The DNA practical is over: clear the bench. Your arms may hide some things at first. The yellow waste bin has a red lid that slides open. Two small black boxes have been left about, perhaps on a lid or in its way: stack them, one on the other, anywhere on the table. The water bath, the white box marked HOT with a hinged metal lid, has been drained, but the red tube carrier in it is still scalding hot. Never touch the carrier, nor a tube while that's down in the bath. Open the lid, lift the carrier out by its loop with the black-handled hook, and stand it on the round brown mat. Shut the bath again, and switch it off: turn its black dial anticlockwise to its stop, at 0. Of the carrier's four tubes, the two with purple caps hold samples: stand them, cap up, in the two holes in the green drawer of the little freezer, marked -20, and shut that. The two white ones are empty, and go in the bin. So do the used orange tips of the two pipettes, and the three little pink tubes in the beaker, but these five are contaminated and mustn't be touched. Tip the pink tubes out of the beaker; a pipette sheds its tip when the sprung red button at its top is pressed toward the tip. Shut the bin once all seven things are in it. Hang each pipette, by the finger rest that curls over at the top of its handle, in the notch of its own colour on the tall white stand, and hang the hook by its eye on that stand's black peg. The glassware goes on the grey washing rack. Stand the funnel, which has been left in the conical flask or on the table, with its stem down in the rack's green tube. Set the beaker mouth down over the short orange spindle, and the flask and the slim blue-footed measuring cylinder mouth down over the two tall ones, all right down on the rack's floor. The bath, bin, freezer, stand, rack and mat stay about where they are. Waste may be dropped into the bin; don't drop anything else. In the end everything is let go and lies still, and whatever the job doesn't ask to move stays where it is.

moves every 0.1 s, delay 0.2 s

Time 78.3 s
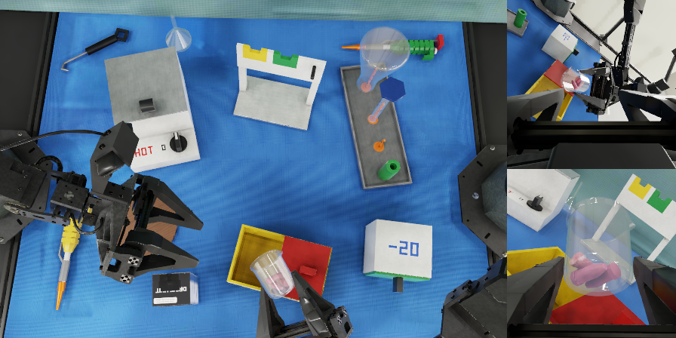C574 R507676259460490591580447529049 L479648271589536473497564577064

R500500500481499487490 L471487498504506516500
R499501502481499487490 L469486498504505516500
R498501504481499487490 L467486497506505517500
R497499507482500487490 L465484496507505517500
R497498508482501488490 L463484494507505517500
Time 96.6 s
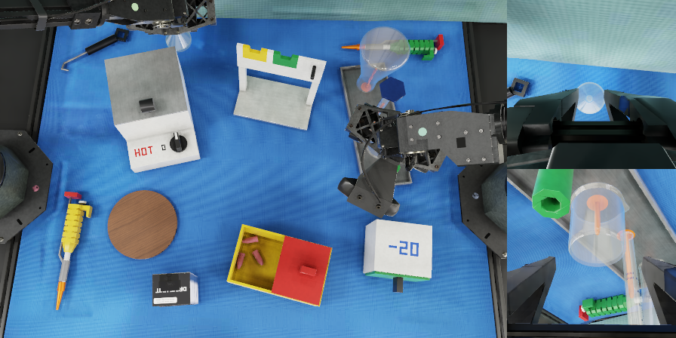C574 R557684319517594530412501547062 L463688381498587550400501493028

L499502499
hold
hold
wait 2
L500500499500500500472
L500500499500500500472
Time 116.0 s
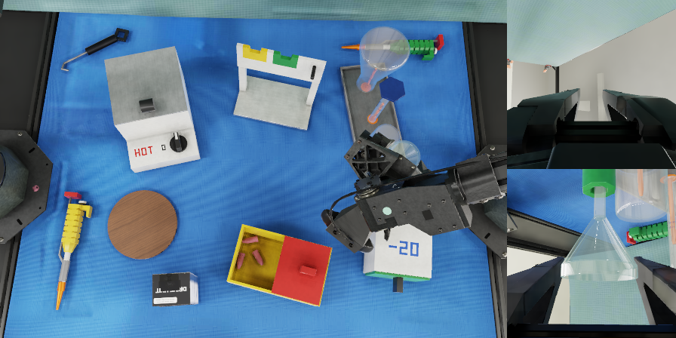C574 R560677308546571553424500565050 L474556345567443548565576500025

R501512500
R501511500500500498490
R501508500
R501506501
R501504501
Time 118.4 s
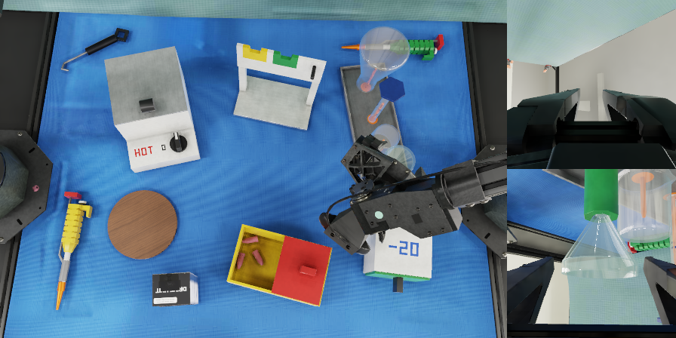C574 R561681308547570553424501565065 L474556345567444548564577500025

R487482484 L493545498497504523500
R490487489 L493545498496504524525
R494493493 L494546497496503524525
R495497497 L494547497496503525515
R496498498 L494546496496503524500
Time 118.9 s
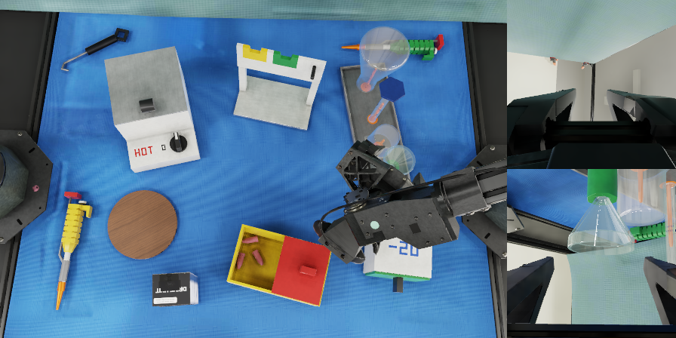C574 R558676304548569554424502565065 L472571344584468544538592494041

R497498498 L494547496496503525500
R497498498 L494546496495503524500
R498498498 L495546495494504523500
R498499499 L495546494493503523500
R499499499 L495546493494502524500
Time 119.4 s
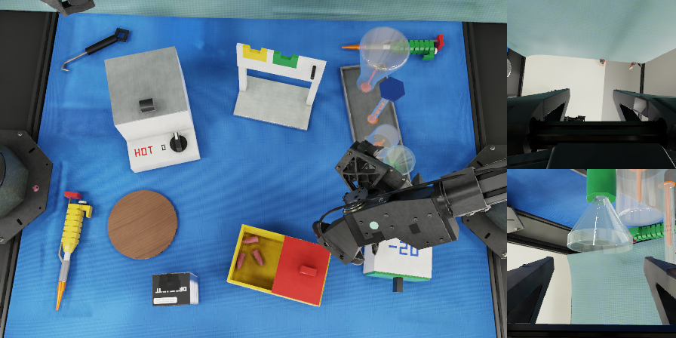C574 R557676304547570554424502565065 L469588342591502542502600490049

L495546493495502524500
L495543492496502524500
L496542491496503523500
L497541490496503523500
L497541490496502523500
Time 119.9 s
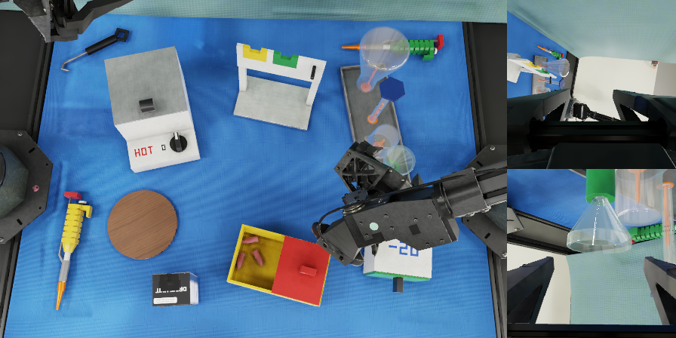C574 R557676303547570554424501565065 L466607340585537539467593484049

L497541489496502523500
L496540489496502523500
L495540489496502524500
L495539488496502524500
L495538486496502523500
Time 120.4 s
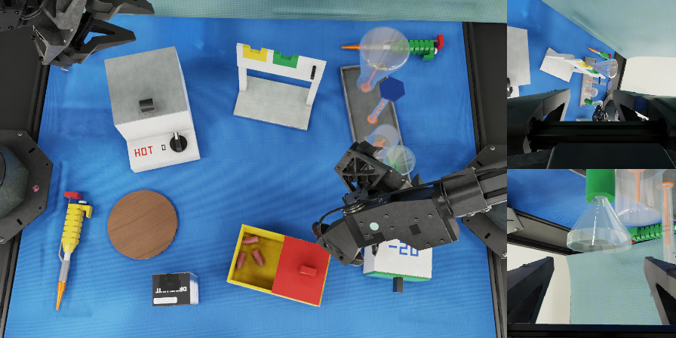C574 R557676303547570554424501565065 L463625337567566534437575480049

L495538486496501523500
L493538485497501523500
L493537485497501524500
L493536486497501524500
L492535488497501523500
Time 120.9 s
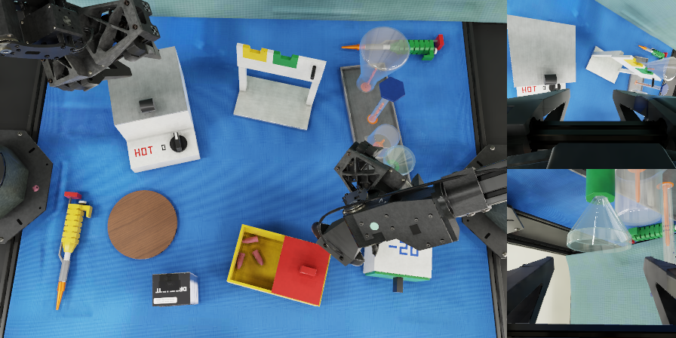C574 R557675303547570554424501565065 L461642332540587530414547478049

L492535491497500523500
L492536493497500524500
L493534497498500521500
L495530499498500516500
L496520500499500510500
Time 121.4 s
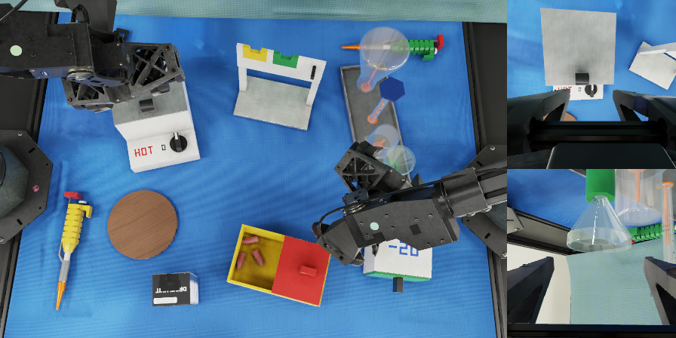C574 R557675303547570554424501565065 L458657328507596526403513478049

L497517500500501505500
L497515502
L496516502
L495513501
L494512502
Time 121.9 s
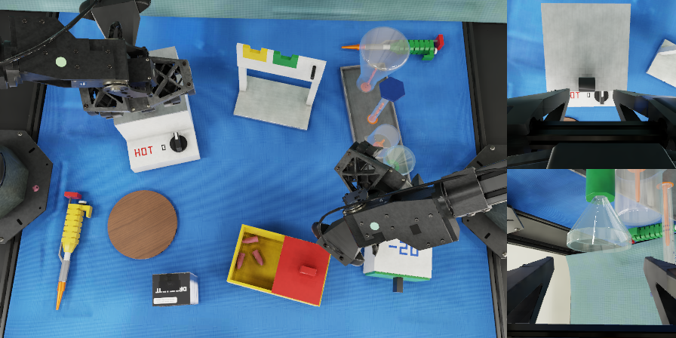C574 R557675303547570554424501565065 L458666329498597525402503479049

L493512502
L493512502
L493512502
L493512502
L493511501
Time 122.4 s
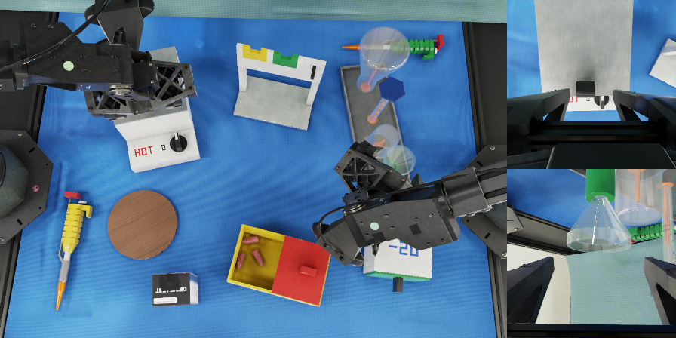C574 R557675303547570554424501565065 L458669330498597525402503480050

L493508500
L494505500
L494504500
L494504500
L495503499
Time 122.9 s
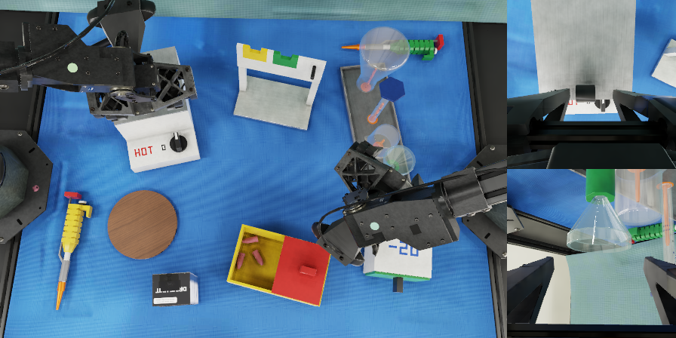C574 R557675303547570554424501565065 L457672330498597525402503480049

L497502499
hold
hold
hold
L499500500500499500492
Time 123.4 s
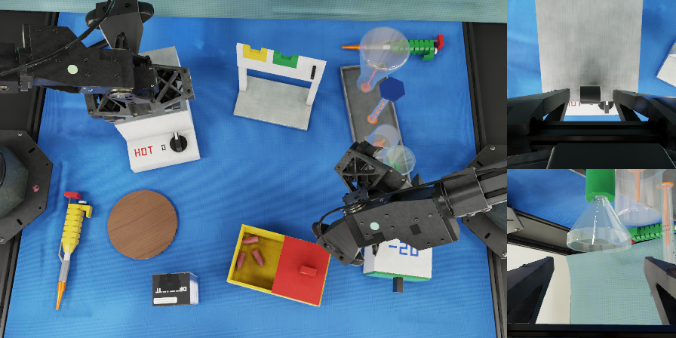C574 R557675303547570554424501565065 L456673330496597525402501479050

L500500500500499500492
L500500500500500500484
L500500500500500500484
L500500500500500500484
L500500500500500500484
L500500500500500500484
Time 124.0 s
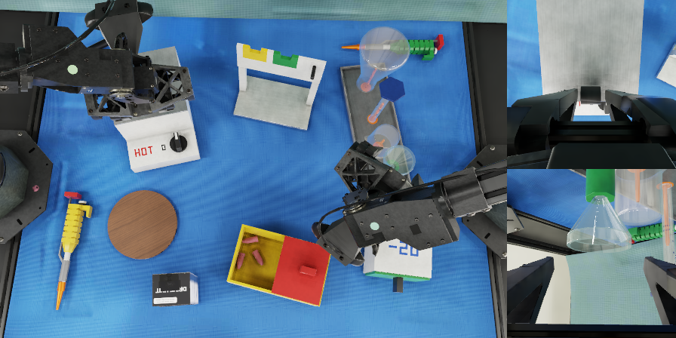C574 R557675303547570554424501565065 L456673330496597525402501479029

L500500500500500500486
L500500500500500500492
L500500500500500500492
L500492502499500500492
L499484504498500500490
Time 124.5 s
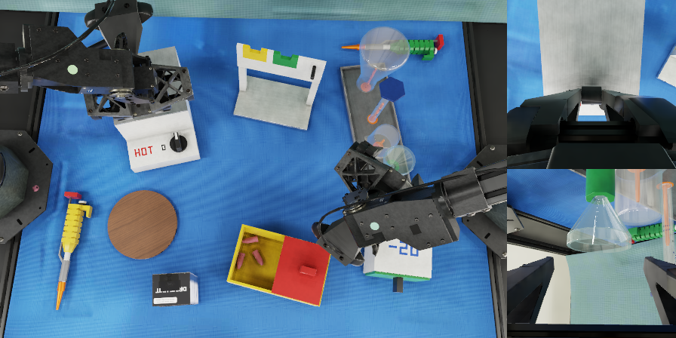C574 R557675303547570554424501565065 L456673330496597525402501479022

L498474508496500499490
L497467513495500498490
L495462521494500498490
L494459528494500498490
L492462536494500498490
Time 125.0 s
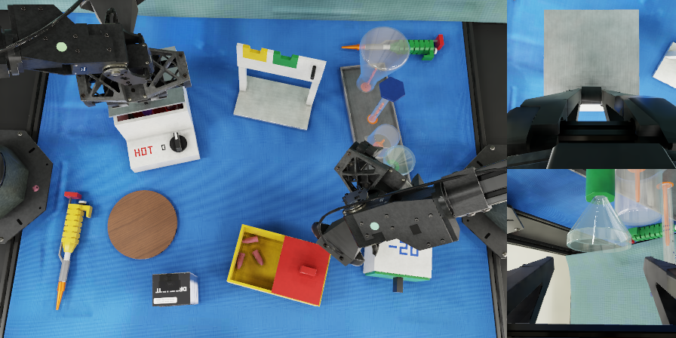C574 R557675303547570554424501565065 L455665333496598520402500479022

L490465542495499497490
L490474544495499497490
L490482544495498498490
L493489534496499498490
L493495530496499499490
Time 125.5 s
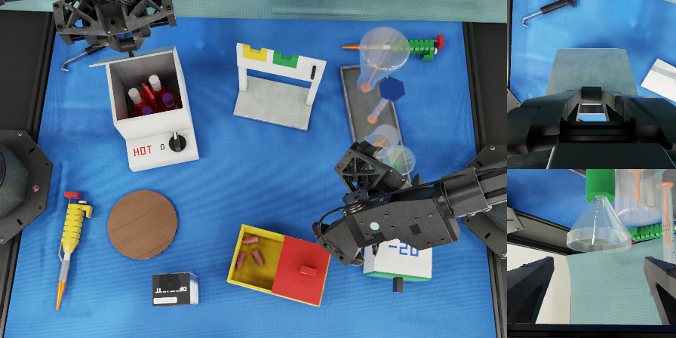C574 R557675303547570554424501565065 L452652348498599510402501480022

L494499526496499499490
L495500524497499499490
L496500519497499499490
L497501515
L497502513
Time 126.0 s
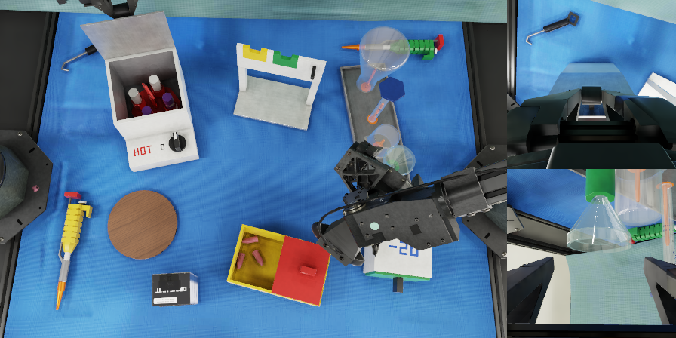C574 R557675303547570554424501565065 L449650360500600505402501480022

L498502511498499499490
L498501510
L499502509
L499502508498500500490
L499502508
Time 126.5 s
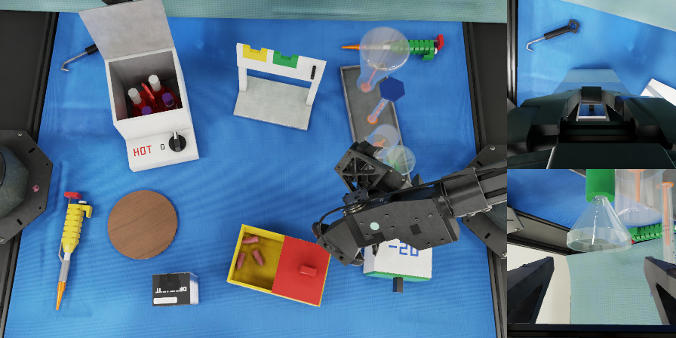C574 R557675303547570554424501565065 L448651365500600503402501479022

L500501505
L501500502
hold
hold
hold
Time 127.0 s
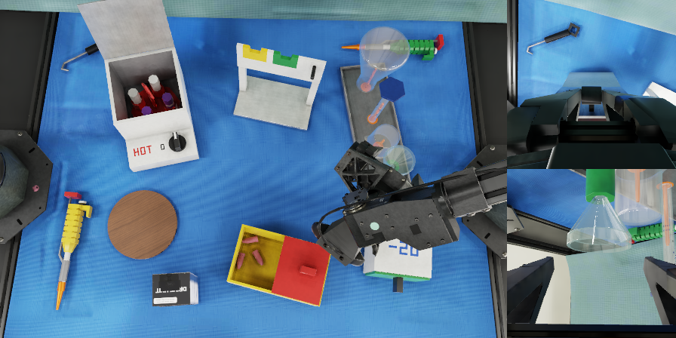C574 R557675303547570554424501565065 L448652367500600502402500479022

hold
hold
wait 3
L501499500500500499515
L501499500500500499515
L501499500500500499511
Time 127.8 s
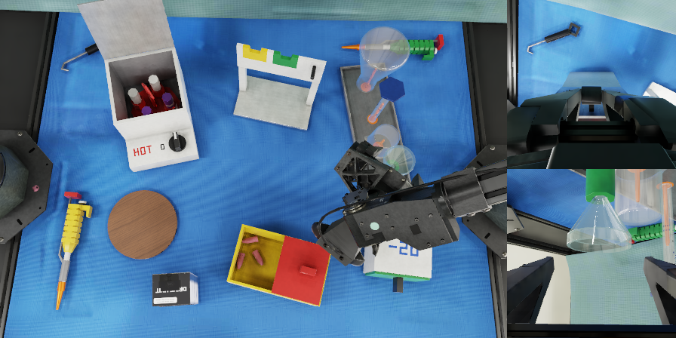C574 R557675303547570554424501565065 L448652367500600501402500479023

hold
hold
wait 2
L499485501
L499471501
L499467500502494500500
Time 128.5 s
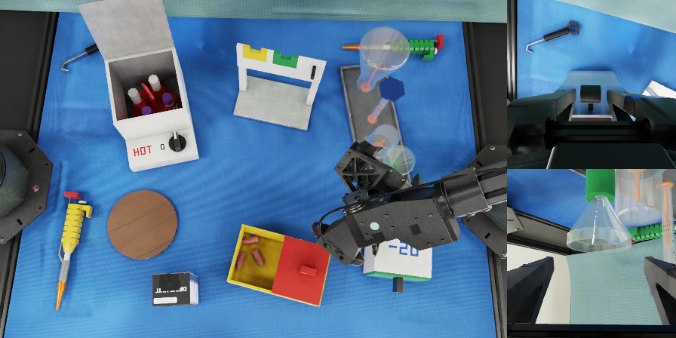C574 R557675303547570554424501565065 L448651367500600501402501479035

L499470499503488500500
L496478499504483500500
L493483498504481500500
L489490498504480500500
L486494499504479500500
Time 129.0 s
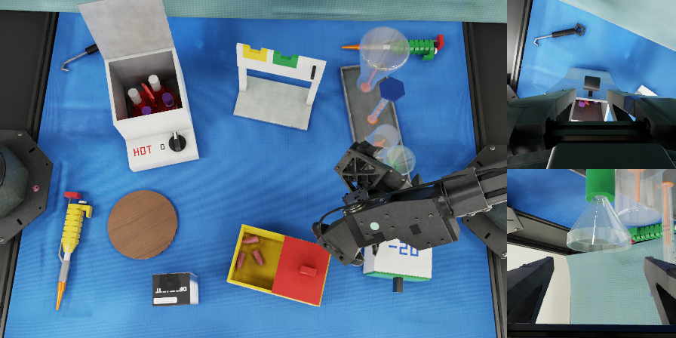C574 R557675303547570554424501565065 L447641368500600503407501463035

L482500501503479501500
L479506504502478502500
L478510505501478502500
L478512506500478502500
L477514507500478502500
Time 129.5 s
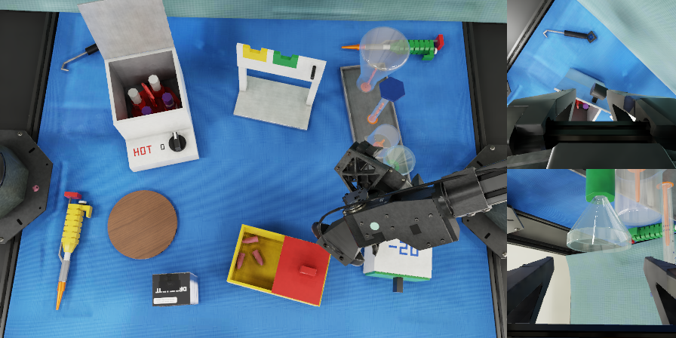C574 R557675303547570554424501565065 L442640369498600507424503435035

L476515507500478502500
L476518507499478502500
L477520506499478502500
L477523504499478502500
L477525502499479502500
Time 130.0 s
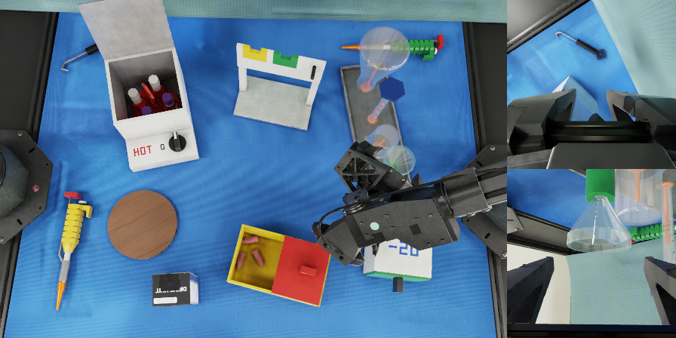C574 R557675303547570554424501565065 L433646373494600506451502413035

L477528500498479502500
L477530499498478502500
L478533498498478501500
L478535498498478501500
L478537498499478501500
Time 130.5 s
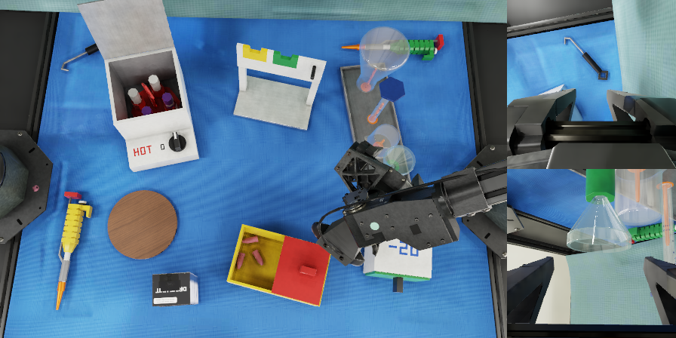C574 R557675303547570554424501565065 L424657375491600503484501401035

L478539497499478501500
L481541496499478500500
L482542496498478500500
L489543496497479501500
L496542496497481502500
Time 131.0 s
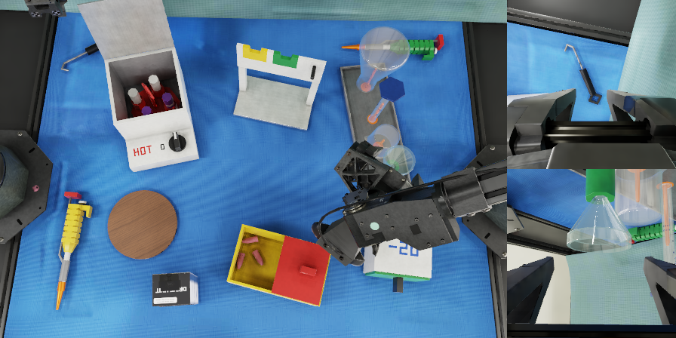C574 R557675303547570554424501565065 L416671376491600501519503402035

L500532495497487502500
L505525494497491503500
L508522493497493503500
L510520493497496503500
L510517493497497503500
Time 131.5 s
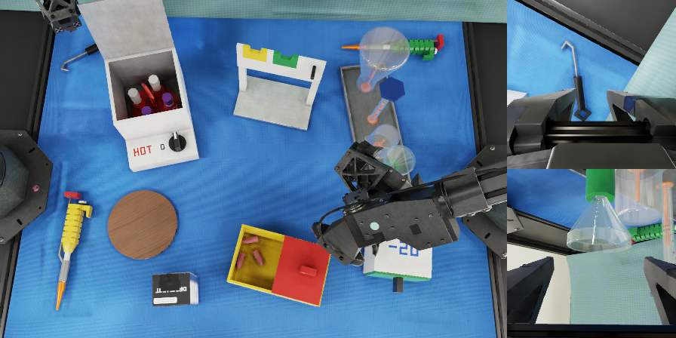C574 R557675303547570554424501565065 L415684377490599498543502410035

L508514493497498503500
L507511494497498502500
L507509496498498502500
L507509496498498502500
L507508497
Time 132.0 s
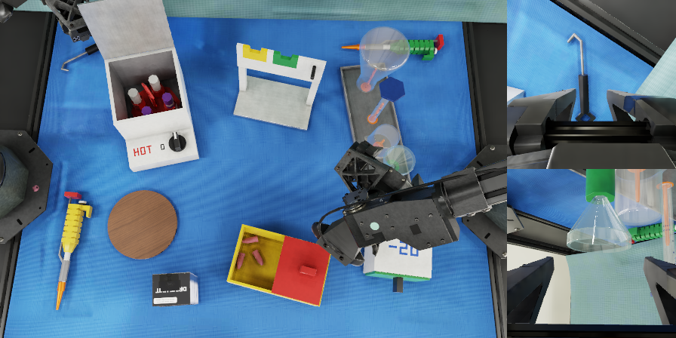C574 R557675303547570554424501565065 L418689376487599495548501413035

L506508496498499501500
L505505497
L503503496
L502502497
L502502496
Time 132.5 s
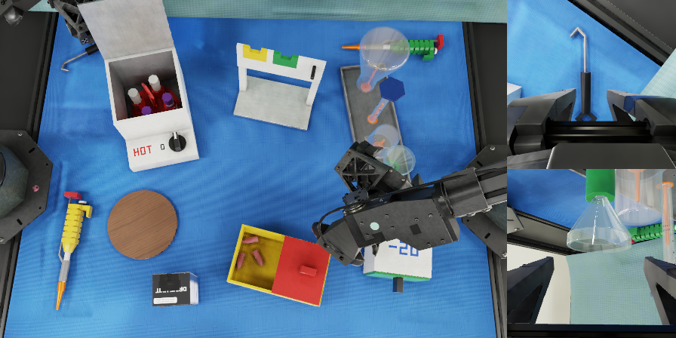C574 R557675303547570554424501565065 L420692376487599493551501414035

L502502496
L502502496
L502502496
L501501497
L500501498
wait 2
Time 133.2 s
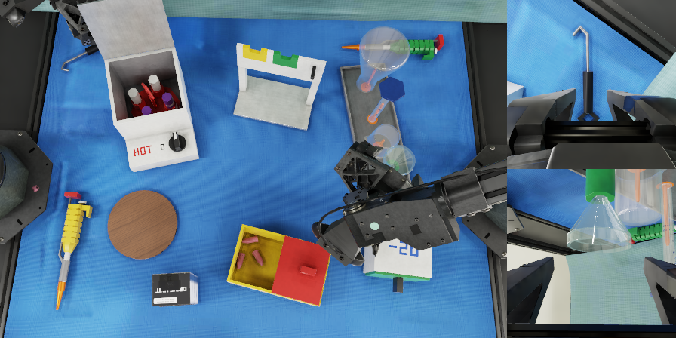C574 R557675303547570554424501565065 L420692376486599493550501414035

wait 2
L498507498
L497513498500499500500
L496517497
L496516498
L495513498
L495509498
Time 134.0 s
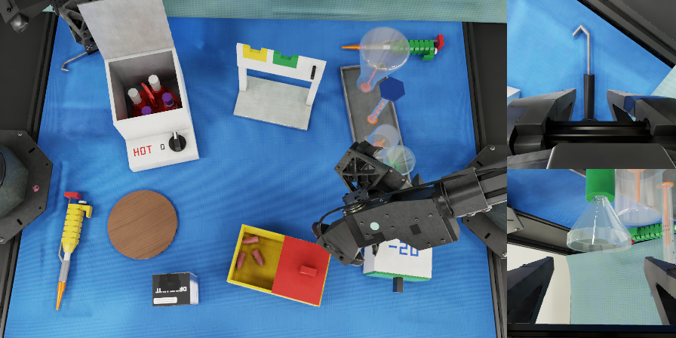C574 R557675303547570554424501565065 L420696375486599492551500414035

L496507498
L496508499
L496509499
L495510499
L495508499
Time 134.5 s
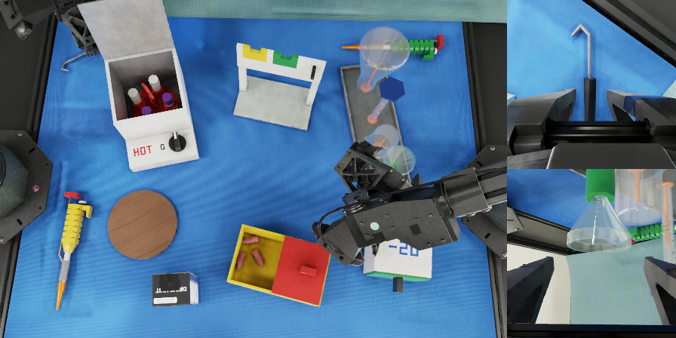C574 R557675303547570554424501565065 L420700375486599493550500414035

L495505499
L496502500
L496502500
L496502500
L496502500
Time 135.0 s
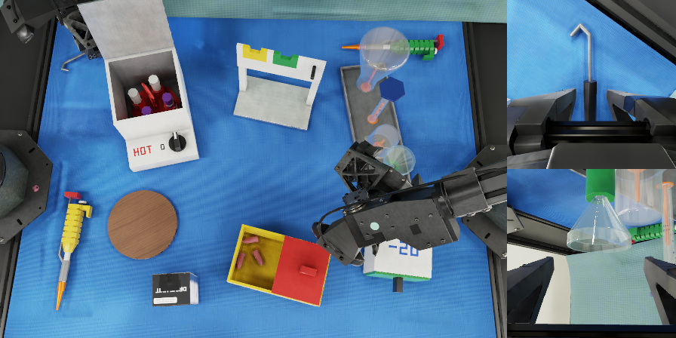C574 R557675303547570554424501565065 L420702374486599493550500414035

L496501499
L498500499
hold
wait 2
L500499501501500500465
L500500501501500500465
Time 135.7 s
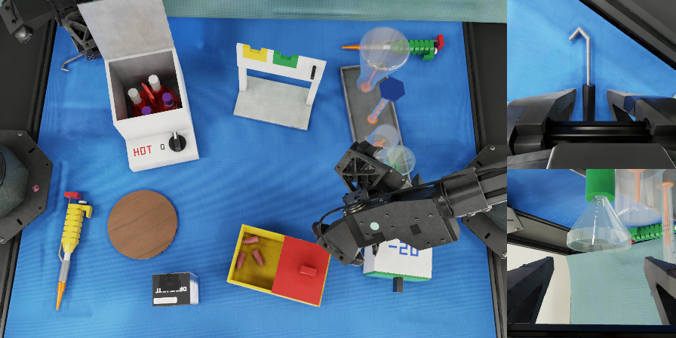C574 R557675303547570554424501565065 L419702374486599492551500414035

L500500500500500500478
L500499500500500500486
L500499500500500500486
L500499500500500500486
R489492501499503507500 L500490500
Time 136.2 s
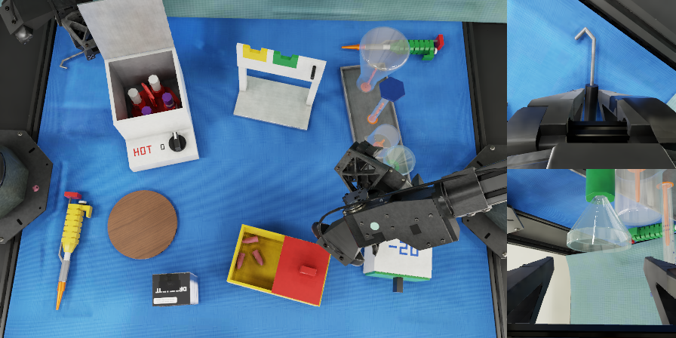C574 R557675303547570554424501565065 L419702374486599492551501414014

R477485502498505515500 L500480500
R469481503498507520500 L497468502501500496490
R467481505498508521500 L494460506502500491490
R475486504498506516500 L494467507502499491490
R476487505498506516500 L496466504501502489490
R474487505498506517500 L501462502501506486490
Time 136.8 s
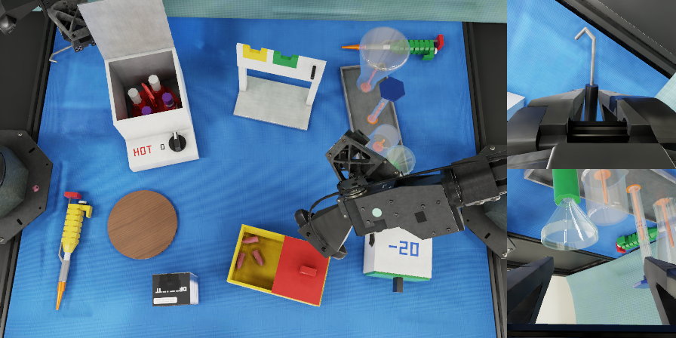C574 R548670304535579550430488570065 L416693374491599491551497414014

R474487506498506516500 L502463502502506486490
R473487506498506516470 L505462501502507486490
R471486507498507518470 L509460498502510485490
R474487506499506516481 L510465498502508487490
R473486507499506517500 L510464498503508487490
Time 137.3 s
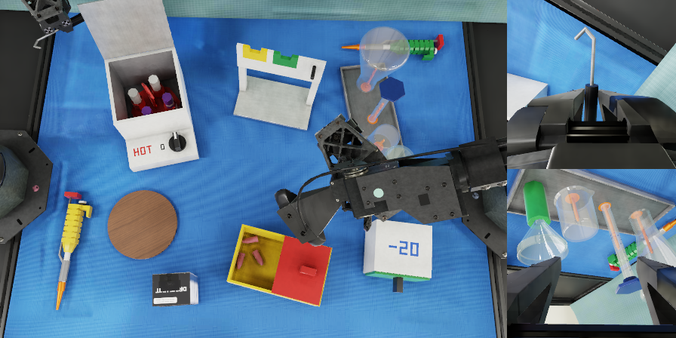C574 R539666306522586546439475576046 L416679372508599491541488410014

R471485506498506518500 L512461497503509486490
R473485506498505517500 L511463497503509487490
R473484507498505517500 L511462496504508487490
R471482507498506518500 L512460494505509485490
R473483507499506517500 L511463495504507487490
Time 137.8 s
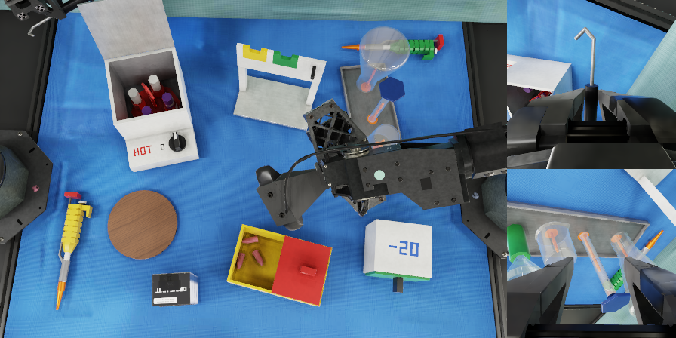C574 R529663308506590543452465580036 L419664369526596490526483405014

R471481507499506518500 L512464493505508485490
R468479507498507520500 L514462489505510483490
R473481507498505517500 L512470492504507487490
R472480508498505518500 L514474490504508486490
R467477508498507521500 L518475486505511483490
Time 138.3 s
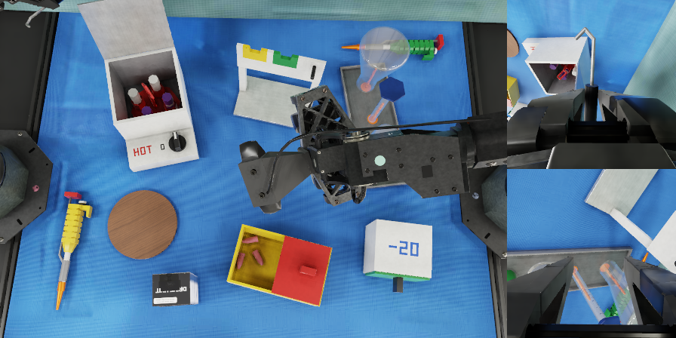C574 R519658310490590542468457584036 L423650364544589489509484402014

R461474510497508524500 L521478481504513480490
R459473511497508525500 L524483479502513480490
R459474512497507524500 L526488479501513480490
R458475512498507524500 L527492479501513479490
R458477512497507523500 L529495478501513479490
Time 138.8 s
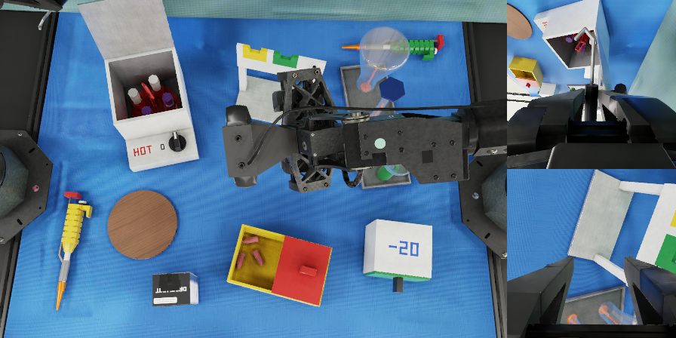C574 R506650313468585542490453588036 L430641356563576484488490401014

R458476512497507524500 L531496478502513479490
R458475514497506524500 L532497478502513479490
R457474514497506524500 L532497479501513479490
R458473515496505523500 L531497480500513479490
R459471515496505523500 L531496479500513479490
